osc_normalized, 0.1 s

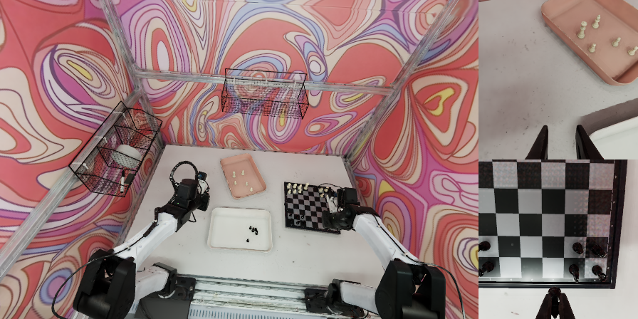R 274 -321 84, 30 -1 -95, -5 -100 0, 8. L 336 218 134, 73 -19 -66, -25 -97 0, 22. Camera -93 53 882, 65 3 -76, 7 -100 3

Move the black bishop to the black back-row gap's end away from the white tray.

[0.001, -0.001, -0.003, 0.000, 0.000, 0.000, 0.91, 0.000, 0.000, 0.000, 0.000, 0.000, 0.000, 0.50]
